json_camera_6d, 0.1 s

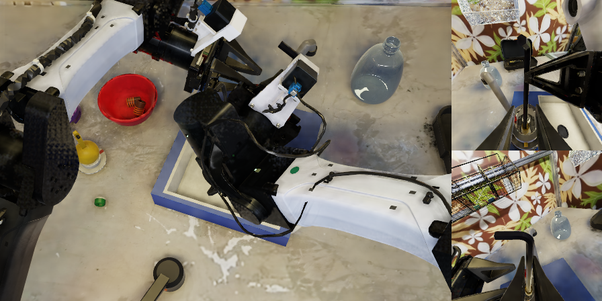R 81 -101 634, 45 -71 54, 79 59 12, 11. L 39 -112 670, 92 38 5, -32 83 -45, 31. Camera 696, 0 -48 -88
{"right": {"position": [0.081, -0.101, 0.634], "rotation": [0.408, -0.378, -0.831, 0.795, 0.595, 0.120], "gripper": 0.011}, "left": {"position": [0.039, -0.112, 0.670], "rotation": [0.217, -0.397, -0.892, -0.319, 0.834, -0.449], "gripper": 0.031}}

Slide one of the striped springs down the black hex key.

{"right": {"position": [0.079, -0.101, 0.635], "rotation": [0.418, -0.390, -0.820, 0.802, 0.583, 0.132], "gripper": 0.000}, "left": {"position": [0.039, -0.112, 0.670], "rotation": [0.217, -0.396, -0.892, -0.319, 0.835, -0.448], "gripper": 0.032}}
